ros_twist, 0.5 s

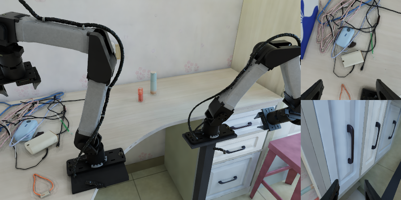R 42 -526 -27, 71 2 -71, -71 0 -71, 40. L 147 426 263, 47 11 -87, 24 -97 1, 81. Camera -614 244 605, 82 -29 -50, -33 -94 0

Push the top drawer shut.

right_twist: {linear: {x: 0.000, y: 0.000, z: -0.001}, angular: {x: 0.00, y: 0.00, z: 0.00}}
right_gripper: {position: 0.040}
left_twist: {linear: {x: 0.000, y: 0.000, z: 0.000}, angular: {x: 0.00, y: 0.00, z: 0.00}}
left_gripper: {position: 0.082}
